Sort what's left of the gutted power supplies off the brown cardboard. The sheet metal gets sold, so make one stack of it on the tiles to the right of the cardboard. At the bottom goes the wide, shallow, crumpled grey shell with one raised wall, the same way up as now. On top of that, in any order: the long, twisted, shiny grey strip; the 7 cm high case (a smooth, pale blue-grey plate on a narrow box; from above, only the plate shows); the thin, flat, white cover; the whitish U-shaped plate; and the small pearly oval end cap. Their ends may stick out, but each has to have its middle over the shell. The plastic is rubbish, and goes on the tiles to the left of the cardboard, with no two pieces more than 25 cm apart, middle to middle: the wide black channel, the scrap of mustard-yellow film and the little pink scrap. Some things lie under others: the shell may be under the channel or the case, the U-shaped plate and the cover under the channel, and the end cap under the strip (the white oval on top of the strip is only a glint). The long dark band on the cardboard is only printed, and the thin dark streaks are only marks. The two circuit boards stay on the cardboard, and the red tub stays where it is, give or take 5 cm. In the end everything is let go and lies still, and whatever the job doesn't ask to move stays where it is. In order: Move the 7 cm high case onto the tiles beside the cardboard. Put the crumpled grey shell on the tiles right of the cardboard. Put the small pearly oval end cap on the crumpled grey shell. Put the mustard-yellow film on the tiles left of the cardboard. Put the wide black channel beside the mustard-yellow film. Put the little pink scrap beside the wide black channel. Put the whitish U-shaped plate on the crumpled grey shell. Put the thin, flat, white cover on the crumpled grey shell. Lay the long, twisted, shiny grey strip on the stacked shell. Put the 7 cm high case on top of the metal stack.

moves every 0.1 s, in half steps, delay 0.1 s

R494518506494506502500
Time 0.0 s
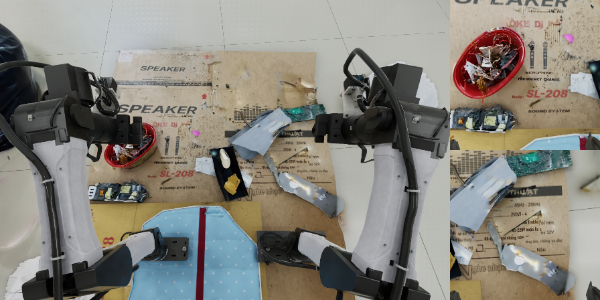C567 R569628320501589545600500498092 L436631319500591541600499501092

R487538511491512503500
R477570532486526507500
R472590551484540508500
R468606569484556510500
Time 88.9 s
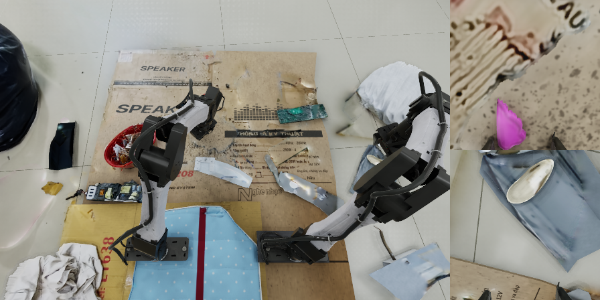C567 R629675325512599502531498405045 L474708360480596518567500574040

L490516489494498500500
L490516489
L490516489
L490516489
L490516489494498500494
L490516489494498500494
L489516487494498500488
L491516488494500500490
L493518488494500500488
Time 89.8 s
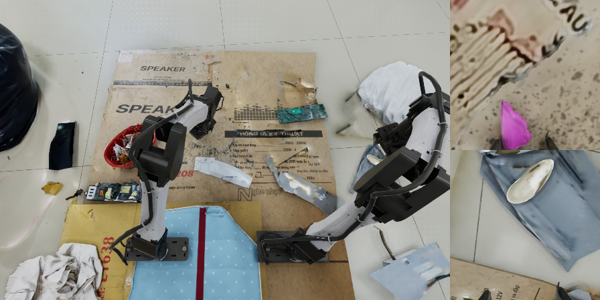C567 R629675325512599502531498405045 L474708360480596518567500574027

L496518489496500499490
L498518488496500499489
L498518488496498499490
L501496496501498497492
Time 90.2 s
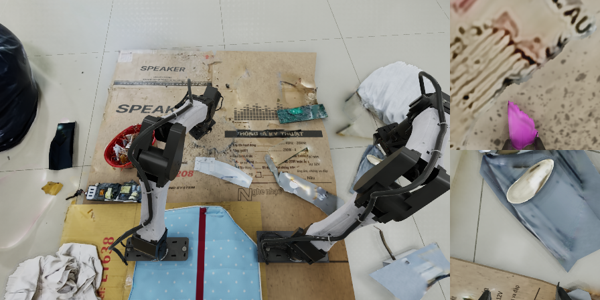C567 R629675325512599502531498405045 L473708359479596518567501574012

L503474501507498495495
L506436511516498492500
L510398522526498489500
L512382528529500487500
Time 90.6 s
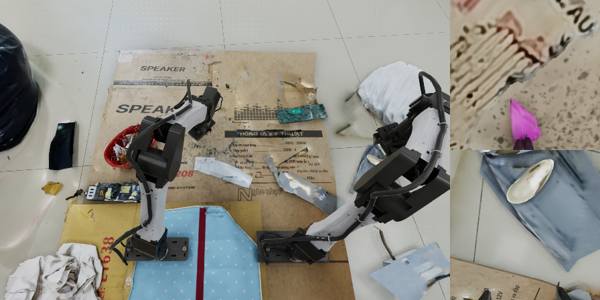C567 R629675325512599502531498405045 L473707359480596519567500574000

L515376531530500489500
L514410522523500492500
L511440517515500495500
L511452513513500495500
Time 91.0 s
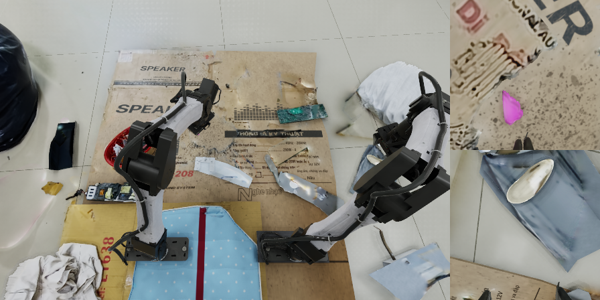C567 R629675325512599502531498405045 L473696361483595527567491574000

L511452513513500495500
L509452514511500496500
L509452514511500496500
L511456513511500496500
L509464514509500497500
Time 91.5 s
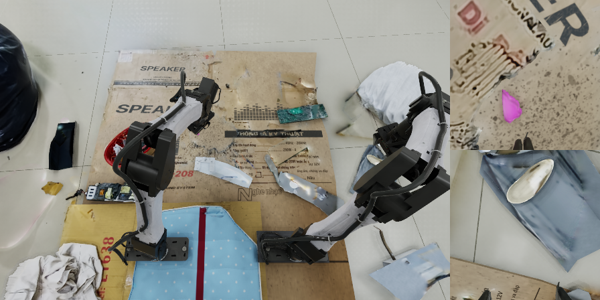C567 R629675325512599502531498405045 L474694362483594529567489574000

L507478508508500497500
L503492503
hold
hold
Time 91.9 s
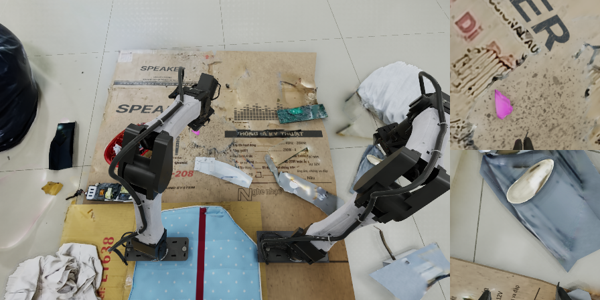C567 R629675325512599502531498405045 L474690363485593532566485573000

hold
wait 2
L499504498
L499504498
L499504498
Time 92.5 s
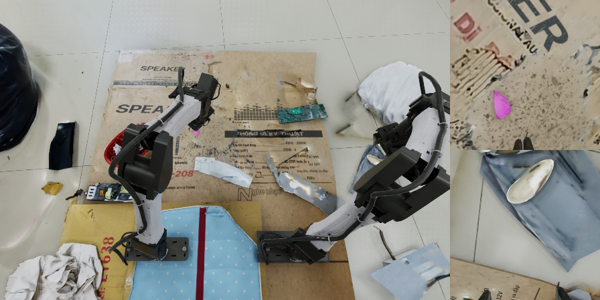C567 R629675325512599502531498405045 L474690364485593533566485573000

L499504496
L499504496
L501516508490498491515
L500528519481496483515
L503550520466494476529
L497578516454492474521
L495590485452494479514
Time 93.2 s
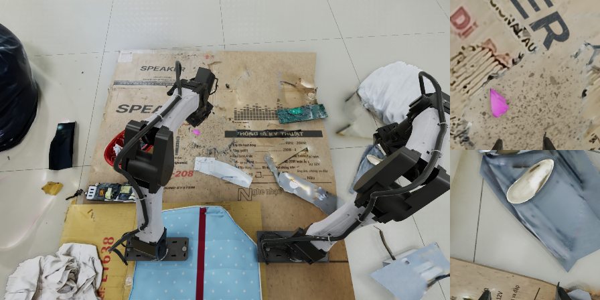C567 R629675325512599502531498405045 L474692365490597523564489576031

L497586463454496485505
L504564464469500490500
L507552483483500493500
L504544494490500495500
